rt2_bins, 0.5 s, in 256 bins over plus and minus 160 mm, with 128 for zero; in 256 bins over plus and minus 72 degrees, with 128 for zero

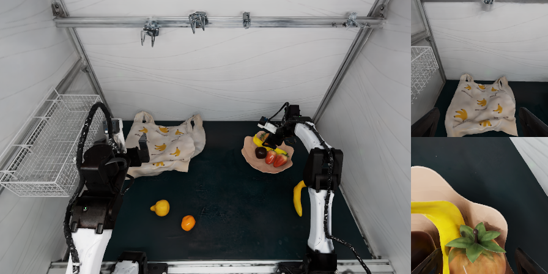R 575 -254 70, 40 38 -84, 83 -54 15, 83. L 293 296 408, 99 1 -17, 1 -100 0, 93. Camera -128 74 902, 65 -1 -76, -1 -100 1

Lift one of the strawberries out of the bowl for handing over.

0 128 128 128 128 128 128 28 128 128 128 128 128 128 0
